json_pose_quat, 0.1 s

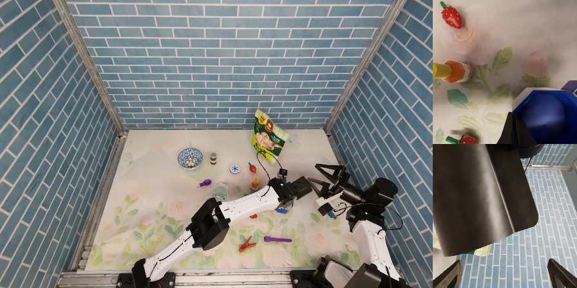R 277 -275 273, 63 78 -1, -3 4 100, 91. L 289 -186 71, 46 -13 -88, -27 -96 1, 4. Camera -112 71 916, 63 -2 -77, -2 -100 1
{"right": {"position": [0.277, -0.275, 0.273], "rotation": [0.249, 0.222, 0.677, 0.656], "gripper": 0.091}, "left": {"position": [0.289, -0.186, 0.071], "rotation": [0.037, 0.960, -0.133, 0.243], "gripper": 0.004}}

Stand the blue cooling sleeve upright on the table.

{"right": {"position": [0.278, -0.276, 0.274], "rotation": [0.246, 0.223, 0.676, 0.657]}, "left": {"position": [0.300, -0.180, 0.078], "rotation": [0.016, 0.953, -0.138, 0.270], "gripper": 0.000}}
